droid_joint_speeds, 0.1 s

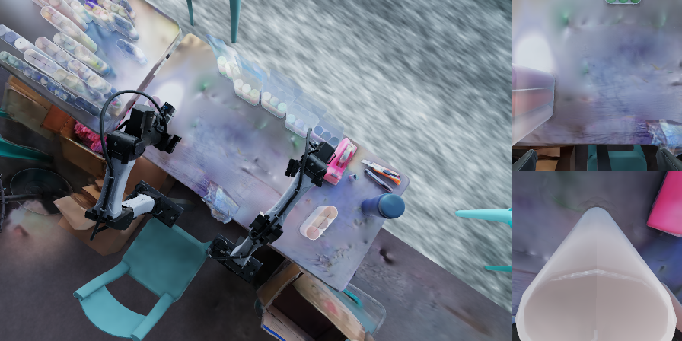R joints -4 131 135 -94 1 -19, 434 -232 165, 0 0 -100, 27 -96 0, 92. L joints 13 78 98 -85 7 11, 274 242 311, 43 -2 -90, 0 -100 2, 92. Camera 228 -160 1422, 9 7 -99, 56 -83 0

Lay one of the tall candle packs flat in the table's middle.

[0.01, 0.02, 0.04, -0.01, 0.00, 0.01, 0.00, 0.00, 0.00, 0.00, 0.00, 0.00, 0.00, 0.00]
